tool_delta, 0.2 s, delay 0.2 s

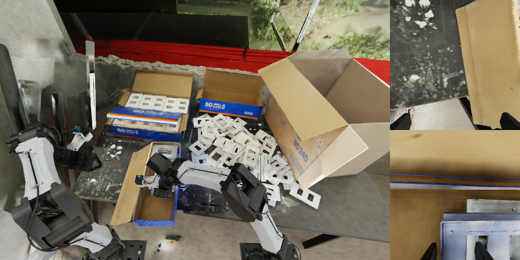R -133 807 333, -39 92 4, 3 -3 100, 40. L -378 644 367, 26 91 31, 95 -20 -22, 89. Camera 841, 2 76 64, 100 -3 0

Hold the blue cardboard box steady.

R517505448497501510501 L500500500500500500501
